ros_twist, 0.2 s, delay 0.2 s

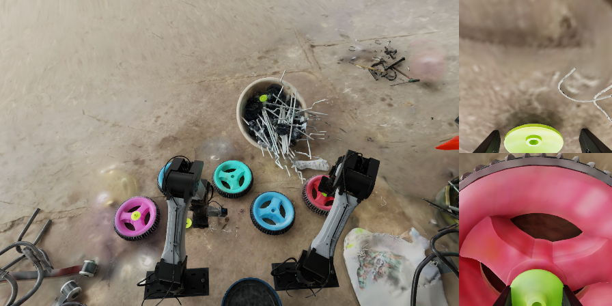R 361 -430 66, 16 -7 -98, -51 -86 -2, 42. L 283 151 15, -2 2 -100, -100 2 2, 70. Camera -130 34 1160, 56 -2 -83, -6 -100 -1

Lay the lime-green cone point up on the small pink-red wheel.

right_twist: {linear: {x: 0.002, y: -0.001, z: -0.002}, angular: {x: 0.00, y: 0.00, z: 0.00}}
right_gripper: {position: 0.037}
left_twist: {linear: {x: 0.002, y: -0.001, z: 0.002}, angular: {x: 0.00, y: 0.00, z: 0.00}}
left_gripper: {position: 0.070}
